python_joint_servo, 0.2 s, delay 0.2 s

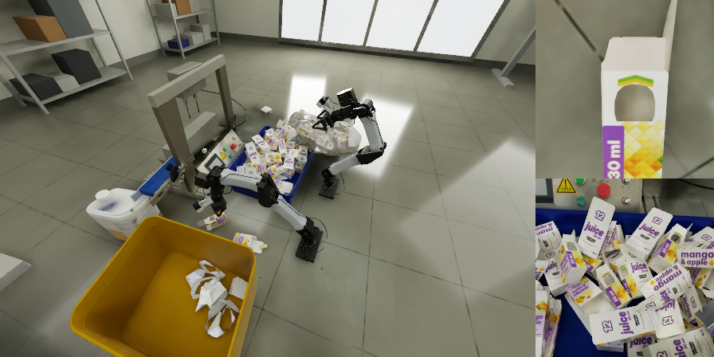R joints -9 51 107 -89 -6 -10, 143 -224 440, 85 -2 -53, 2 -100 7, 95. L joints 8 137 136 -83 -8 -48, 479 309 123, 9 15 -98, 83 -56 -1, 62. Camera -44 810 1017, 30 -65 -70, -91 -42 0
right.servo_j([-0.158, 0.886, 1.872, -1.553, -0.110, -0.166])
right.gripper.move(0.095)
left.servo_j([0.136, 2.385, 2.367, -1.440, -0.135, -0.836])
left.gripper.move(0.062)

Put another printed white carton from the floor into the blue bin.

left.servo_j([0.136, 2.375, 2.197, -1.275, -0.136, -0.826])
